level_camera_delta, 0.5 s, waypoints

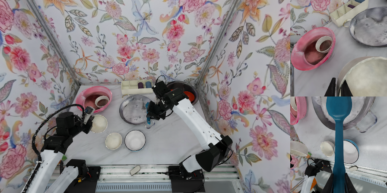R 23 612 365, -48 87 10, 85 49 -21, 19. L -321 657 381, 23 55 80, 84 31 -45, 10. Camera 872, 0 77 64, 100 0 0

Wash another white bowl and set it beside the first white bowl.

R500500500501501499481 L478549459467489485490
